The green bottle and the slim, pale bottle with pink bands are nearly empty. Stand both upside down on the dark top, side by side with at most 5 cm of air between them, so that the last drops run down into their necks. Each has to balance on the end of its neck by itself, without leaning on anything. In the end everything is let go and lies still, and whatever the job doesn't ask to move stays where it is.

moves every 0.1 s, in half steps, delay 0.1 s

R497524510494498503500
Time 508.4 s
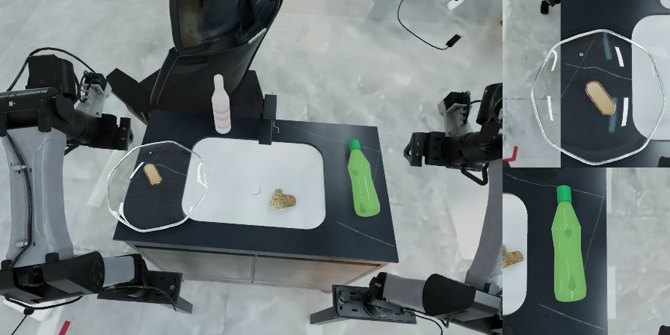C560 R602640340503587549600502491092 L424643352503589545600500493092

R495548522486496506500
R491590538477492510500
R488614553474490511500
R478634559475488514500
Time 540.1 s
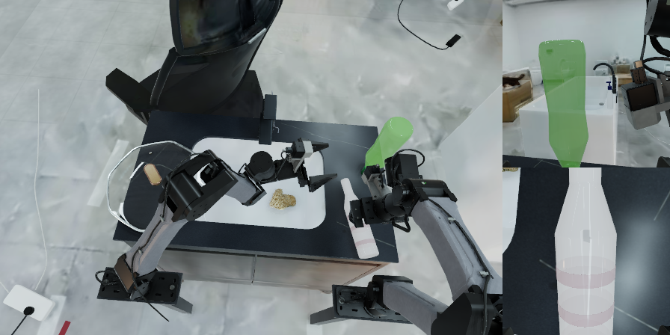C560 R584694324494598521599503512091 L559673355596476510512503401091

hold
hold
R497524505
R495548509
R494572515
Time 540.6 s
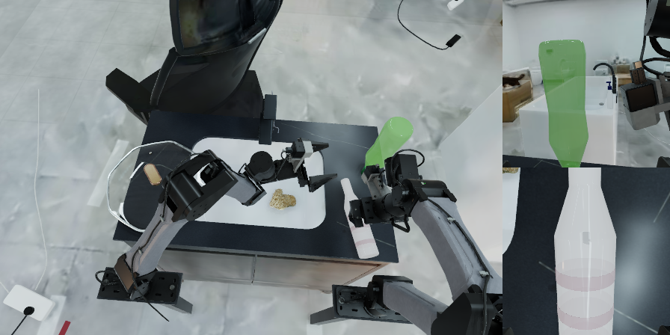C560 R583695324494598521599503513091 L559673355596476510512503401091

R493580521
R495572527
R496558529506502501500
R500540527506502501500
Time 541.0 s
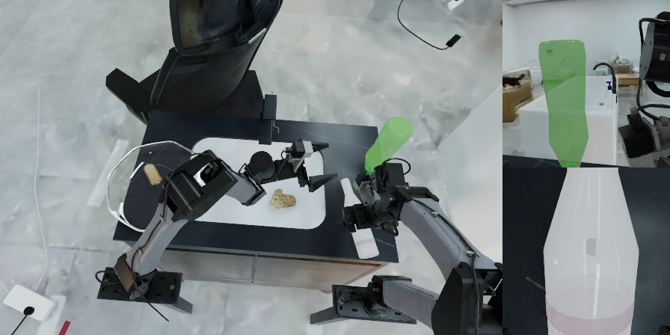C560 R582707325494598518599503514091 L559673355596476510512503401091

R500530522506502501500
R498518517504502502460
R500512509500502500460
R500510504497502501460
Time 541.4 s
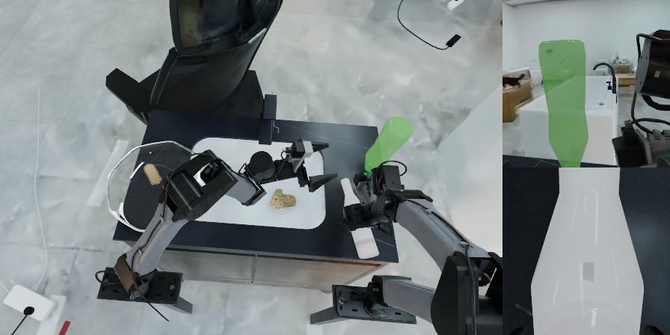C560 R582710327494597522599503514063 L559673355596476510511503401091

R500510500497502501460
R500510500497502501460
R500510500497502501460
R500508500497502501460
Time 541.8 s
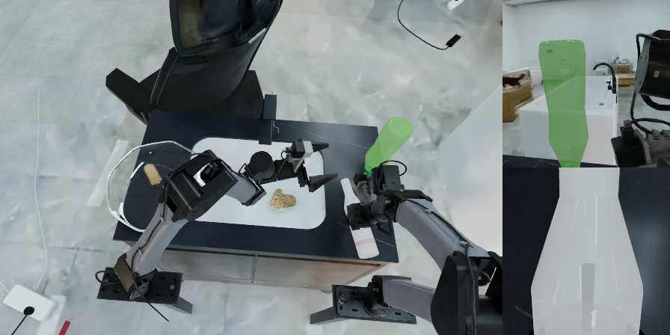C560 R582710328494597522599503514051 L559673355596476510511503401091

R500508500
R498492499
R498478499
R498452499
R498428499
R499434497
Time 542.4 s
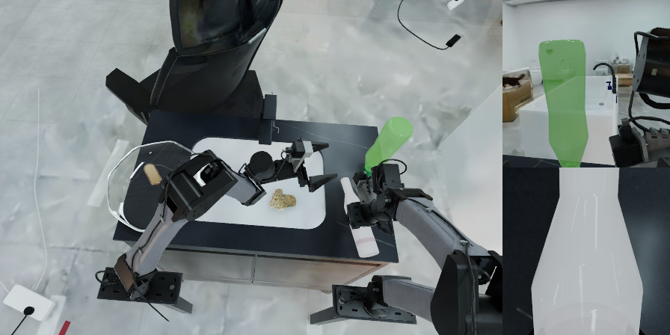C560 R582709329494597523599503514051 L559673355596476510511503401091

R499452488
R499476479493502501490
R499482479493502501490
R500482487
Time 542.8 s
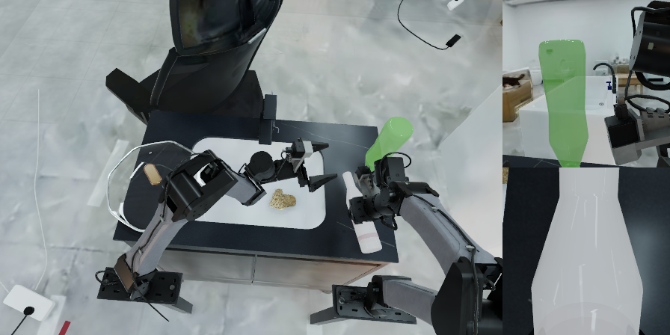C560 R582704330494597523599503514051 L559673355596476510511503401091

R500480491
R499482493
R500486496
R500494496
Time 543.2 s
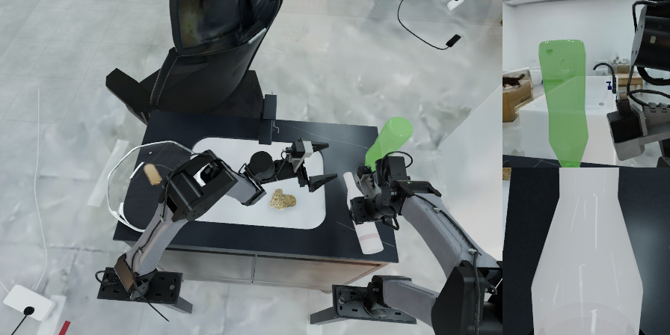C560 R582702329494597522599503514051 L559673355596476510511503401091

hold
hold
hold
hold
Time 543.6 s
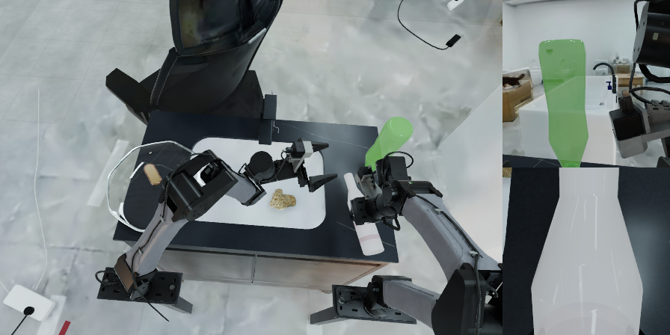C560 R582702328494598521599503513051 L559673355596476510511503401091

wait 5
R497488492495508509490
R495474479489518517490
R492472469480534530490
R486478459471548543490
R478488459462558555490
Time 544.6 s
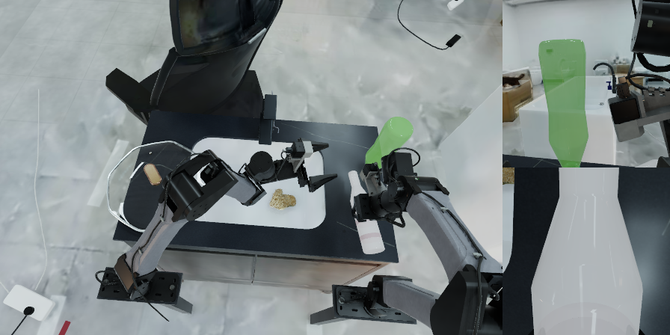C560 R583698327490598520600509503051 L559673355596476510511503401091

R472492463459564562490
R472494476461570565490 L501506498490502502500
R472488485466574566490 L500510496483506502500
R478482500471576564490 L500520491468510506500
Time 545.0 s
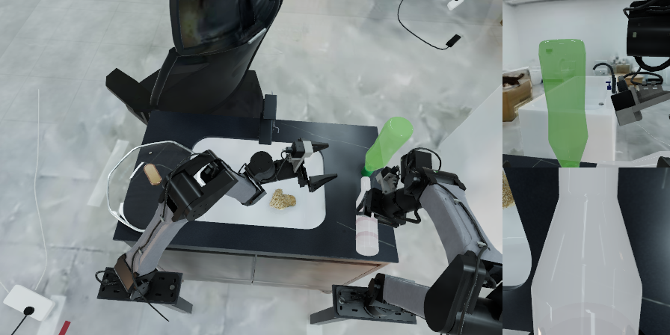C560 R584696325472595513590531469051 L559673355597476510511502401091

R482476513474578563490 L499526488455514508500
R490474524477580565490 L498532486445516510500
R494470529479582566490 L497528485439516509500
R499466531480580569490 L496522482440516507500
